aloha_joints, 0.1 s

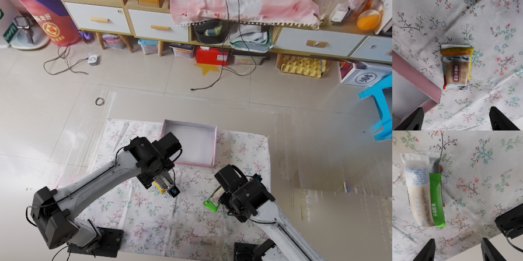R joints 40 74 62 -77 0 78, 153 -180 138, 0 0 -100, -61 -79 0, 54. L joints -42 100 86 -76 0 89, 234 98 136, 0 1 -100, -74 67 1, 75. Camera 70 -48 920, 41 3 -91, 10 -99 2
[-0.738, 1.748, 1.497, -1.330, -0.005, 1.561, 0.80, 0.700, 1.297, 1.074, -1.348, -0.002, 1.356, 0.57]

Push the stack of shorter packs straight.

done
